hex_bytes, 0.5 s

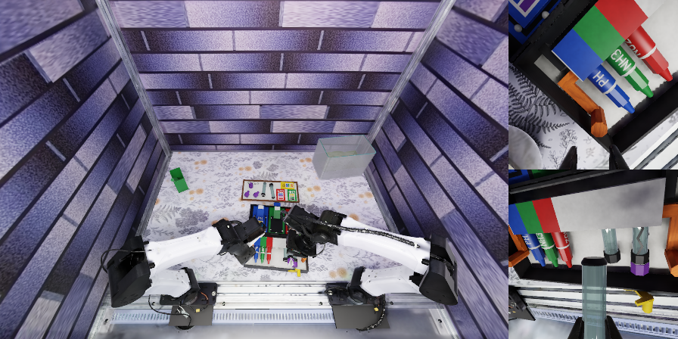R 135 765 254, -31 95 -3, 92 29 -25, 16. L -34 810 271, 18 97 16, 65 0 -76, 26. Camera 886, 0 76 65, 100 0 0

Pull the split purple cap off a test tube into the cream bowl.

800800800800800800FEE80C8017F8800800800B8E
